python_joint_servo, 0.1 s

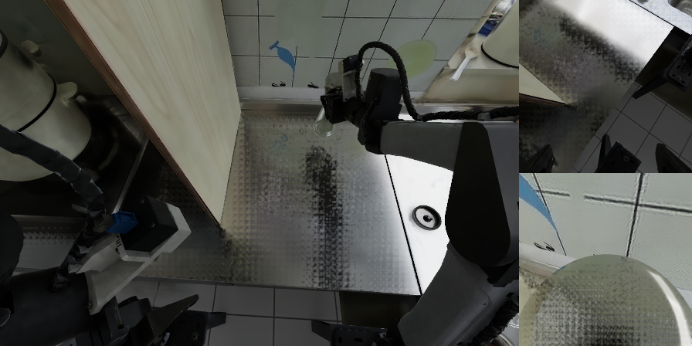R joints 4 117 71 22 -16 -7, 566 -144 318, 86 34 -38, 36 -93 -1, 53. L joints -52 38 70 -82 0 0, 91 116 465, 40 -50 -77, -78 -62 1, 82. Camera 61 0 747, 51 7 -86, 8 -100 -3
right.servo_j([0.071, 2.041, 1.244, 0.390, -0.282, -0.114])
right.gripper.move(0.053)
left.servo_j([-0.901, 0.669, 1.214, -1.423, -0.001, -0.004])
left.gripper.move(0.082)

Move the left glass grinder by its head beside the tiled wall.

right.servo_j([0.073, 2.041, 1.246, 0.372, -0.270, -0.117])
right.gripper.move(0.071)
left.gripper.move(0.084)
